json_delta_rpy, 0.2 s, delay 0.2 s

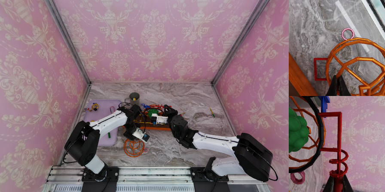R 322 -71 218, 96 22 -15, 16 0 99, 14. L 187 107 82, -19 -27 -94, -82 57 0, 5. Camera -120 58 882, 63 0 -78, 0 -100 0

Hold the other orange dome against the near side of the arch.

{"right": {"position": {"x": 0.3, "y": 1.0, "z": -0.1}, "grip": 0.00}, "left": {"grip": 0.00}}
